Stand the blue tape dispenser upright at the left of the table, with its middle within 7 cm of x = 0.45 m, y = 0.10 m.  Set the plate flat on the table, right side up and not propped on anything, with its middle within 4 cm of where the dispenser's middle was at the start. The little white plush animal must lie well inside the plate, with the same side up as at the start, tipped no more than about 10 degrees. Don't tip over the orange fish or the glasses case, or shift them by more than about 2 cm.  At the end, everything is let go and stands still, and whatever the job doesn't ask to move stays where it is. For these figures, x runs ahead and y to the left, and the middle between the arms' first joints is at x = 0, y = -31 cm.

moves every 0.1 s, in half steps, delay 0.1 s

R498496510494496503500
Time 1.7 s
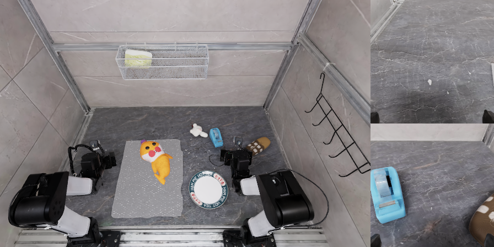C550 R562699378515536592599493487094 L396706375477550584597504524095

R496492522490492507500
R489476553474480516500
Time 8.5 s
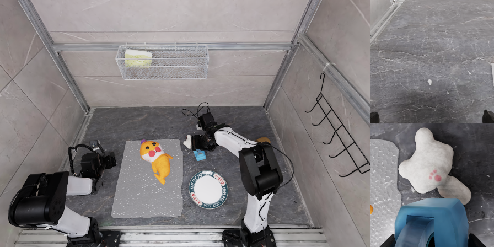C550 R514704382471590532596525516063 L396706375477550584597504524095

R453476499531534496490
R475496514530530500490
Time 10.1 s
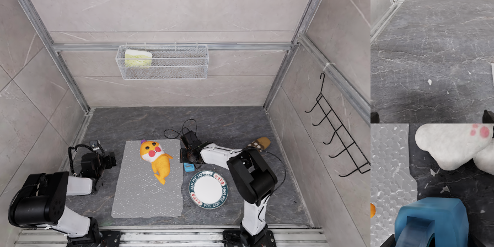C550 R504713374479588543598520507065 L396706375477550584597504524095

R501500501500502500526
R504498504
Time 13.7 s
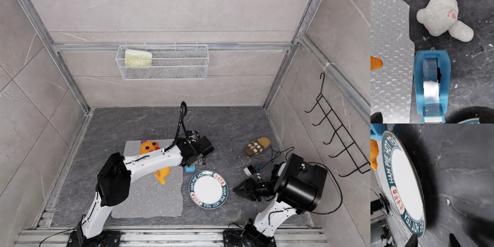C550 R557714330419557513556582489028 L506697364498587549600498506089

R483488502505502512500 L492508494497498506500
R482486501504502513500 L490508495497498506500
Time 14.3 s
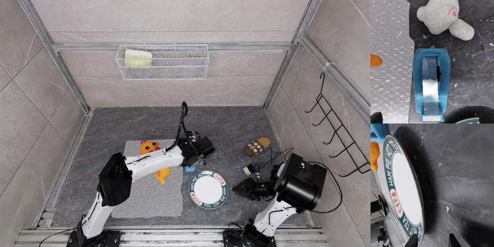C550 R556714331419556516555583492028 L505697363497588548600499508089

R489490494498500507500 L497504500
R493494495
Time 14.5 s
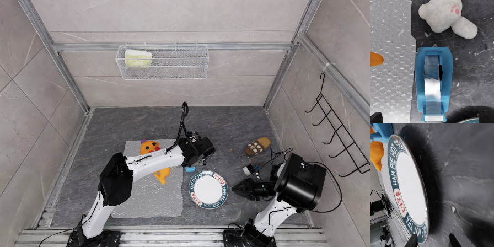C550 R555714331417554516553584492028 L505698363496588547600500508089

R497498497
L500496503
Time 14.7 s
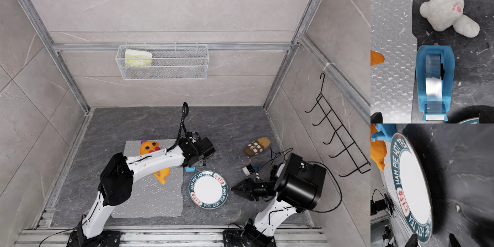C550 R555713331417553516552585491028 L505698363495588547600501508089

L500496503
hold
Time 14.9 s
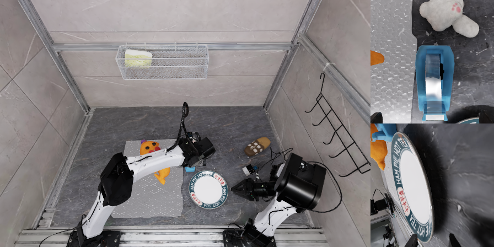C550 R555713330416553516552585491028 L505698363495588547600501508089

hold
hold
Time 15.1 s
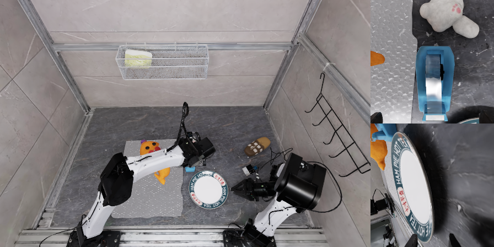C550 R555713330416553516552585491028 L505698363495588548600501508089

hold
hold
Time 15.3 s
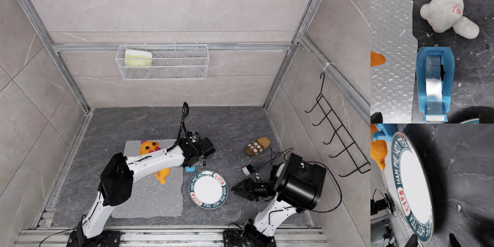C550 R555713330416553516552585491028 L505698363495588548600501508089

R493508498 L502512511
R483514499 L505526523
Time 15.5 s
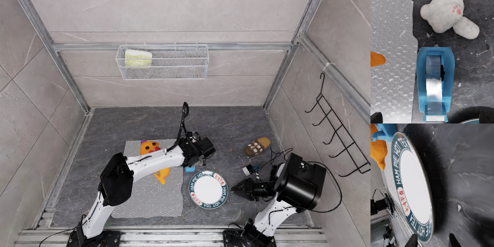C550 R554713330416553515552585491028 L505698363495588548600501508089

R472520501 L508554541
R467524508 L510574556499498499500
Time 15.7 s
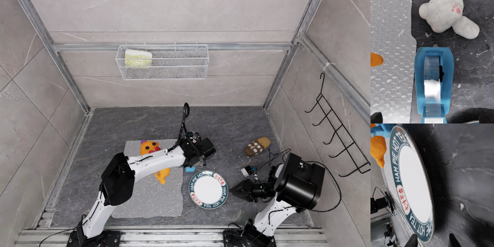C550 R552714329416552513551585491028 L506700364495588548600501508089

R469518517503506497500 L504582558
R473510524506508497500 L503580554
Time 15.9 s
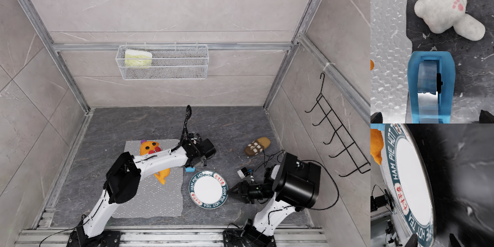C550 R549716327415552511551585490028 L506707367493588547600503509089

R480502532509508495500 L504558537500502494500
R484498533510508496500 L506546524500504494500
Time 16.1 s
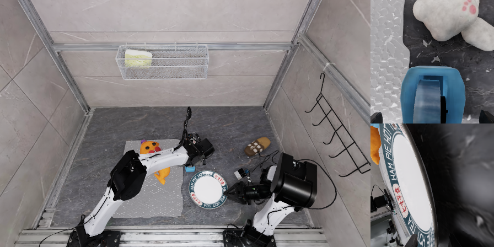C550 R546717327415552510551585489028 L506713371492588547599503511089

R493498528509508498500 L504532513499504496500
R500498524507508499500 L500526506
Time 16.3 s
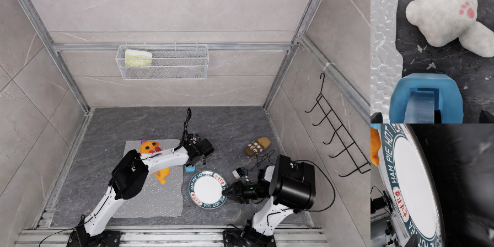C550 R544717328416553511552585490028 L507715373494587549599501510089

R505498520507508499500 L494522503
R503496519509506498500 L493520501
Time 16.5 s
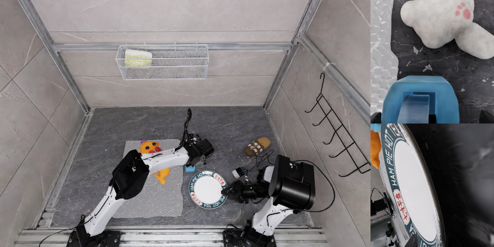C550 R544717329416553512552585489028 L507715373495587549599500510089

R505496517509504498500 L492520500
R505496517509504498500 L492518500
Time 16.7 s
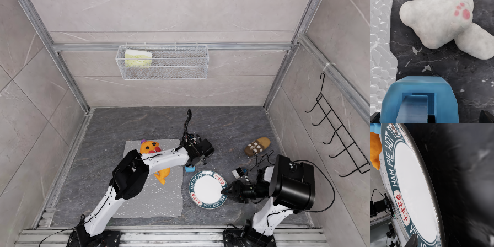C550 R544717329416553513552585488028 L507715374495587549600500510089

R505496514507502499500 L492516500
R502496511 L496512498
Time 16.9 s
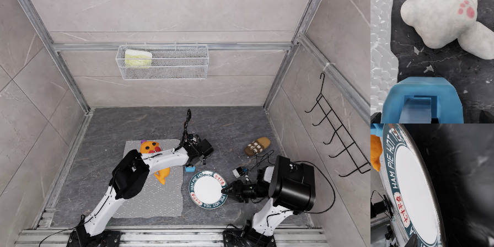C550 R544717330416553514552585489028 L507716374495587549600501510089

R501498507 L500506497
R501498504 L503504497
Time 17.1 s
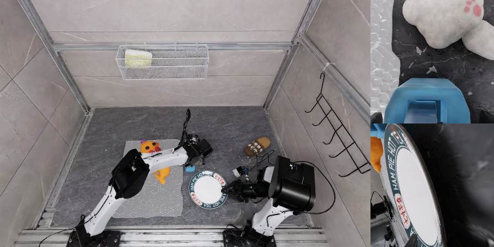C550 R544717330416553515552585490028 L506717374495588548600501510089

R501498504
hold
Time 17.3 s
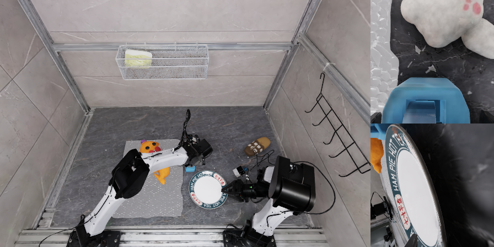C550 R544717331416553515552585490028 L506717374495588547600501509089

hold
hold
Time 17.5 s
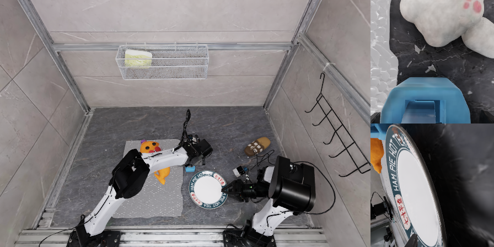C550 R544717331416553515552585490028 L506718374495588547600501509089

hold
hold
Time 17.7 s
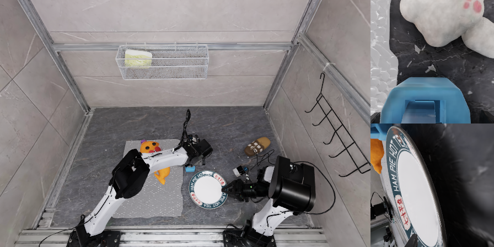C550 R544717331417553516552585491028 L506718374495588547600501509089

hold
hold
R500500497500500500472 L500498500500500500460
